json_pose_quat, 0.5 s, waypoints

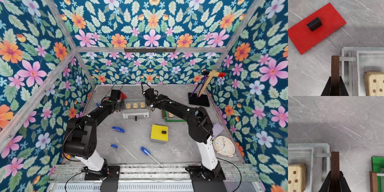R 445 4 107, 57 4 -82, 5 -100 -1, 12. L 430 256 106, 57 3 -82, 5 -100 0, 12. Camera -44 63 804, 63 0 -77, 0 -100 0
{"right": {"position": [0.445, 0.004, 0.107], "rotation": [0.011, -0.953, -0.024, -0.301], "gripper": 0.012}, "left": {"position": [0.430, 0.256, 0.106], "rotation": [0.006, -0.954, -0.022, -0.299], "gripper": 0.012}}

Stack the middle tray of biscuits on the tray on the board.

{"right": {"position": [0.444, 0.003, 0.132], "rotation": [0.010, -0.954, -0.020, -0.300], "gripper": 0.008}, "left": {"position": [0.429, 0.255, 0.130], "gripper": 0.008}}
